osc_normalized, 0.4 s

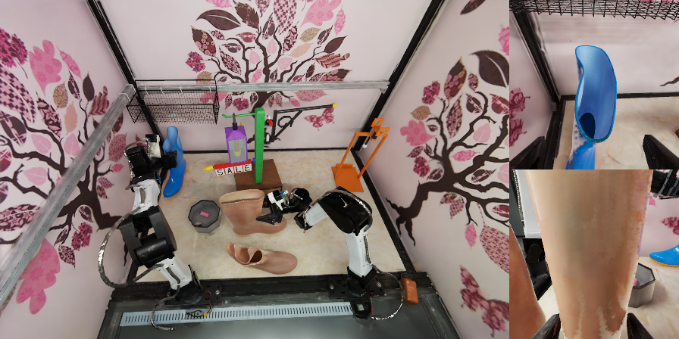R 259 55 155, -17 98 4, 98 17 -5, 54. L 499 447 272, 94 -4 -33, -4 -100 1, 87. Camera -137 84 911, 64 -3 -77, -4 -100 0

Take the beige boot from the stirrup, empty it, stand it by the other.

[-0.001, -0.001, -0.037, -0.003, 0.007, 0.001, 0.68, 0.000, 0.000, 0.000, 0.000, 0.000, 0.000, -0.94]
